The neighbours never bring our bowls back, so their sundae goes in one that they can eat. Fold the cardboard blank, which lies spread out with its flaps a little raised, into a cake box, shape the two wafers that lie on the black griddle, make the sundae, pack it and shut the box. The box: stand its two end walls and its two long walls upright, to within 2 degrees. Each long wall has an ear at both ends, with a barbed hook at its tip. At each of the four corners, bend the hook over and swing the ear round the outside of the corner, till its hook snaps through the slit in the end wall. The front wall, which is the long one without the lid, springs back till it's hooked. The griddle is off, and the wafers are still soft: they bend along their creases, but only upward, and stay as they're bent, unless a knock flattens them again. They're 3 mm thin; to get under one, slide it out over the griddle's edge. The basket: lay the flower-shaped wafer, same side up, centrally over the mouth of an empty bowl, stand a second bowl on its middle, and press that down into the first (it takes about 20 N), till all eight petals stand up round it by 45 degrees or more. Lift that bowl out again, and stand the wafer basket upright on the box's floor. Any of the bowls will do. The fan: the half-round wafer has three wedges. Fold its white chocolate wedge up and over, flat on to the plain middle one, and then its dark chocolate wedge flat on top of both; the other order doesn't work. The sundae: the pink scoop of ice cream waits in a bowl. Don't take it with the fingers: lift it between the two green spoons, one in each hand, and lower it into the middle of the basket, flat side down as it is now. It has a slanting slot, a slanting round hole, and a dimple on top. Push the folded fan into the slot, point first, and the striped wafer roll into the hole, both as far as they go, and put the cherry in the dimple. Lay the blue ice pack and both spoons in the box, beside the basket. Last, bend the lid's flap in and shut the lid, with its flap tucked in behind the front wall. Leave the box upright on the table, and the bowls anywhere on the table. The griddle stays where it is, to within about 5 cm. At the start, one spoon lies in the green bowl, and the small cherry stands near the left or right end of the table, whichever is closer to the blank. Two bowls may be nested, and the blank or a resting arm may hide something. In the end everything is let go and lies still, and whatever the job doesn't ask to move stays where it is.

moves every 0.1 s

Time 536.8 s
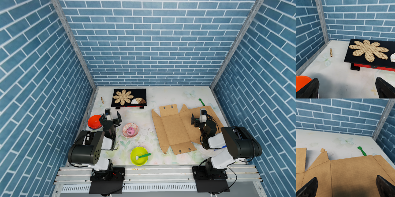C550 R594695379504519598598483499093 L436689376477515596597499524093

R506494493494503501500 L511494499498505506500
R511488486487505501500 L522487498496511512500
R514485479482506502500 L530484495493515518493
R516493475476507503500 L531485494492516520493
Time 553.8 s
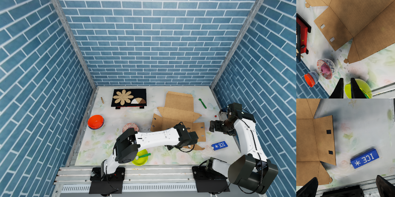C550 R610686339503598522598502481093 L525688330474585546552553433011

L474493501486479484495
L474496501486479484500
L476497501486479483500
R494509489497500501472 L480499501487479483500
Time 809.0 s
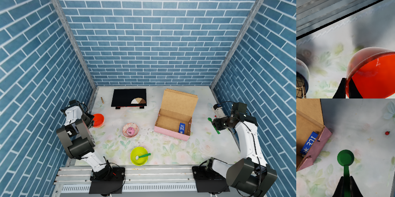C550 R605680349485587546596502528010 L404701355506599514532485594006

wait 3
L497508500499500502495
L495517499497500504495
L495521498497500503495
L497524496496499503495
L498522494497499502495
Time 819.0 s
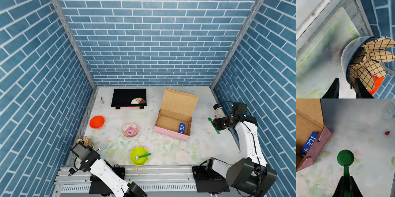C550 R605680349485587546596502528010 L409706311459582539436443552027

L495498501501498502500
L496497501501498502500
L496497501501498502500
L496497501
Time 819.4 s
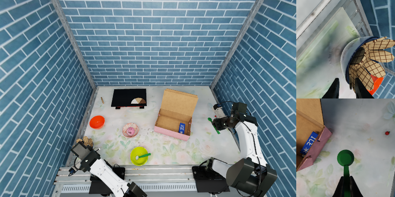C550 R605680349485587546596502528010 L408706311459582539436443552027

L496497501
L496497501
L495497501
L495497500
L495497501
L496497501
L496497501
L496497501
L496497501
L496497501
L496497501
L496497501
L496497501
L496497501
L496497501
L496497501
L496497501
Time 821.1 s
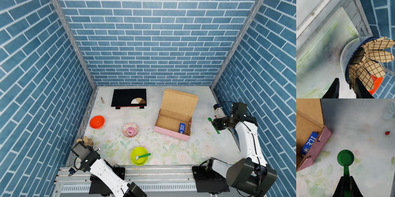C550 R605680349485587546596502528010 L408706311458582539436443552027

L497497501
L497498501
L498498500
hold
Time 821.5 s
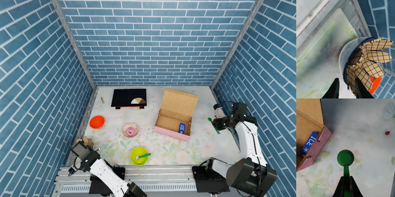C550 R605680349485587546596502528010 L408705312457581539437442551027

hold
hold
L499498501501500501474
L499497501502499501474
L499497501502499501490
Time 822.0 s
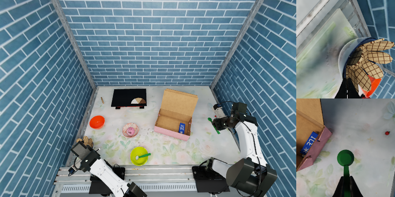C550 R605680349485587546596502528010 L408705312457581540437442551002

L499498501
L500499500
L500501500500500500500
L500493500
L499485501502500500499
L499479501
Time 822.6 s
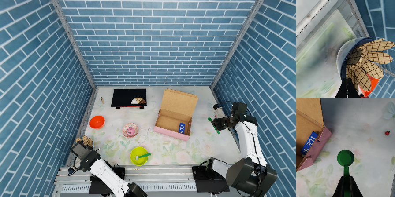C550 R605680349485587546596502528010 L407703312455580540437440550002

L500477501
L503476501
L505475500
L505472500
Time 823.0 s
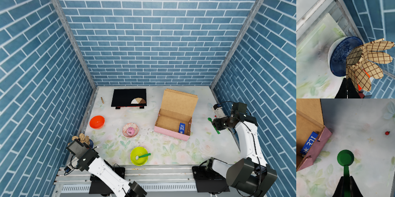C550 R605680349485587546596502528010 L406694312454579540438439548002

L506472500499501497499
L512472508497510497499
L518472516496518497499
L522473523495524497499
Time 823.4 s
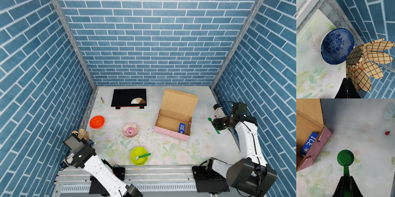C550 R605680349485587546596502528010 L408683315458580544443440555002

L522474524494526497499
L523475526494527497499
L523475527494527498499
L524477529494528498499
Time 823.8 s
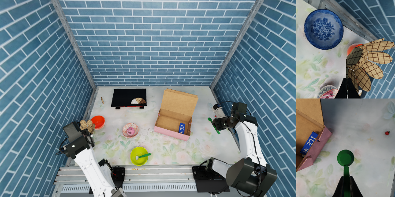C550 R605680349485587546596502528010 L414674325472583549460444572002

L525478529495528499499
L526480530495527499499
L528480530496527500499
L521486520497520500499
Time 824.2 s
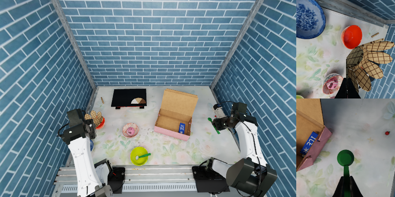C550 R605680349485587546596502528010 L421667337486585551483447583002

L522488520497519500499
L525489522496521499499
L522489518497518499499
L524489521497518500499
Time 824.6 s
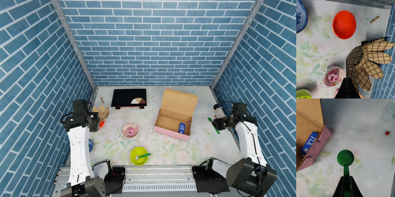C550 R605680349485587546596502528010 L426664345495587549498451587002

L528491521497519500499
L526491519497518500499
L527493521497519500499
L530494521497519500499
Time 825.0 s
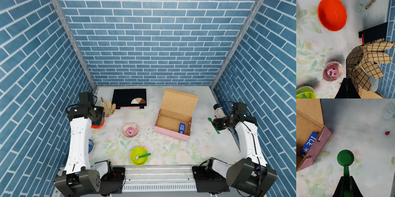C550 R605680349485587546596502528010 L433662352502588548512452587002

L529494518497518500499
L533496518497518501499
L534497517497519501499
L534497516497518500499
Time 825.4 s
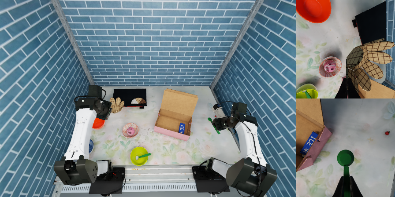C550 R605680349485587546596502528010 L444660360511589544532455583002

L536499517496518500499
L538500516496519500499
L539500515496519501499
L541502512497518501499
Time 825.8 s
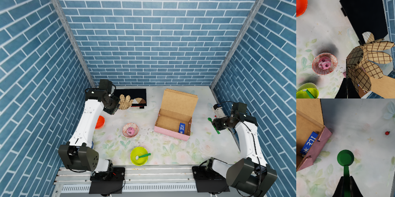C550 R605680349485587546596502528010 L456660368517590540547457577002

L542503510497518501499
L544504509496518500499
L544505509496518501499
L545507508496518501499
